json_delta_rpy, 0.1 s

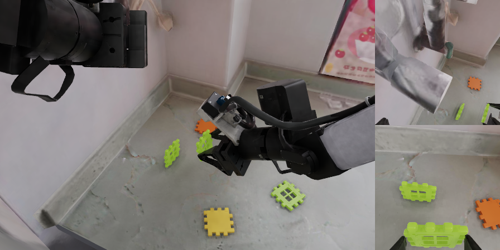R 303 18 71, 44 71 -54, 88 -46 11, 54. L 274 170 315, 84 -1 -55, -2 -100 -1, 92. Camera -67 40 494, 71 4 -70, 4 -100 -2

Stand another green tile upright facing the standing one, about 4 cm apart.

{"right": {"position": {"x": 0.5, "y": 4.6, "z": -1.2}, "rotation": {"roll": 1.8, "pitch": -1.3, "yaw": -0.4}, "grip": 0.53}}
